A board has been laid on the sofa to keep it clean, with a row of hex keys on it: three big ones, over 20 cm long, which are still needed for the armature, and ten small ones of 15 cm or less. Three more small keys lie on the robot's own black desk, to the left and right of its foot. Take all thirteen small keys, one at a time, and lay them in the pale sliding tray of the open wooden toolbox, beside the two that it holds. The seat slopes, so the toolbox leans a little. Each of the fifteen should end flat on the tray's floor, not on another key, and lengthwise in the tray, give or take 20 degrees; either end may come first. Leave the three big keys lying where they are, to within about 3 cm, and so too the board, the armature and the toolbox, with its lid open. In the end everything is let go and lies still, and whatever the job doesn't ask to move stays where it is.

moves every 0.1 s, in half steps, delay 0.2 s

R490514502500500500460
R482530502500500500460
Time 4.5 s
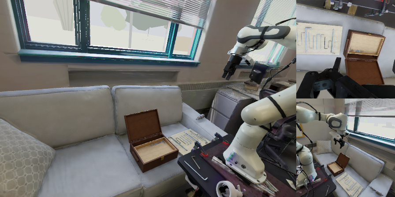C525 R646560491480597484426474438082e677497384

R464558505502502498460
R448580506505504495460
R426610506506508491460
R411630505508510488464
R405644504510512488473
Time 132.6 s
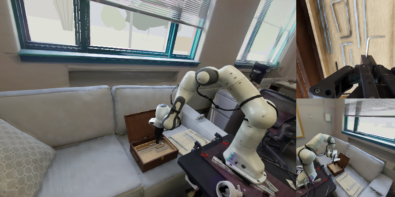C525 R549712478508600495537492408003e596550455

R459594490502486500497
R485590507502492500497
R495578515
R495560517
R493546516
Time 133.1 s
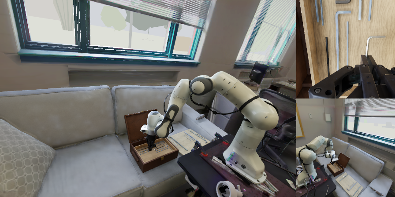C525 R538723470509599495546492412003e589561449

R491532516502494502497
R491522514503494504497
R493516514502494502497
R494510513502494502497
R494506513502494502497
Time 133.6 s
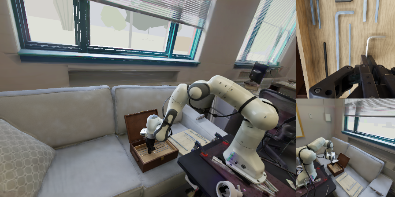C525 R538732470509599495546491412003e588570450

R496504511502494502497
R496502511502494502497
R496502511502494502497
R498502511
R497502507
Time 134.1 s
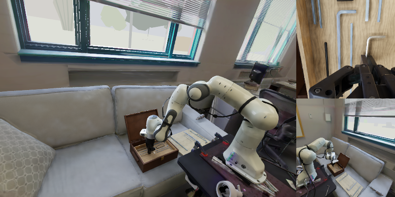C525 R538733471509599495546492412003e588571450

hold
hold
hold
hold
hold
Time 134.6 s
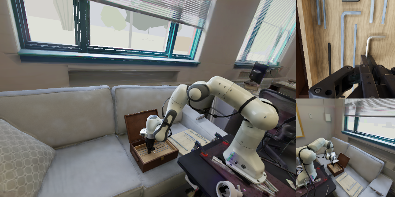C525 R537733472509600496548492413003e588571450

hold
hold
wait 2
R502500500500502500514
R502500500500502500506
R502500498500502500506
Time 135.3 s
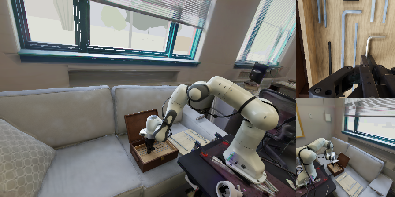C525 R537733472508600497548493413003e588572450

hold
hold
hold
hold
hold
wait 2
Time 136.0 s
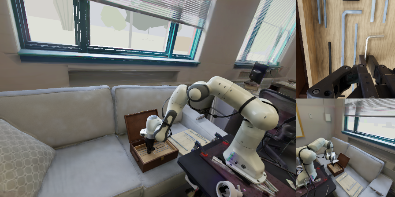C525 R537733472508600497548493413009e588572450

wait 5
R498478502
R496460503
R502422508
R511390512500504498500
R557378540498518498500
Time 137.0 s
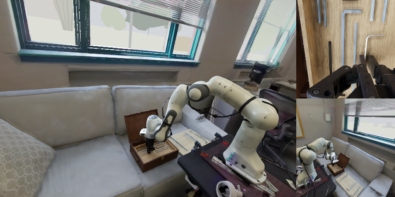C525 R537732472508600497548493412009e589570450

R602378563497528496500
R649402583495540497510
R671426591495548497510
R679452589496556499508
R674468584496560499500
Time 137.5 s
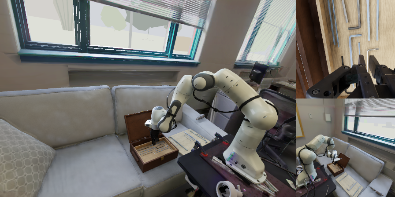C525 R548716483508600497535495407015e594555454

R665480582496564501500
R659486581498566500500
R654490586498568500500
R650494589498568500500
R646498591498570502500
